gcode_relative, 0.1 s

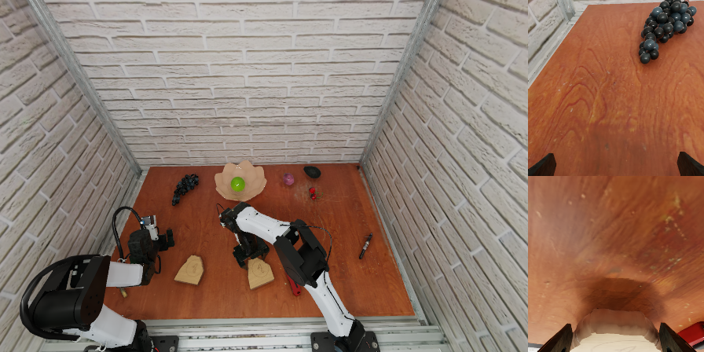R 252 -28 32, -25 -15 -96, 49 -87 0, 69. L 372 357 55, 85 22 -48, 20 -98 -9, 92. Camera -74 -63 870, 67 -1 -74, -2 -100 -1

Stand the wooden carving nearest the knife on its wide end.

T1 G91 G1 X4.9 Y-1.7 Z12.8 A1.8 B-3.6 C0.2 S28.0
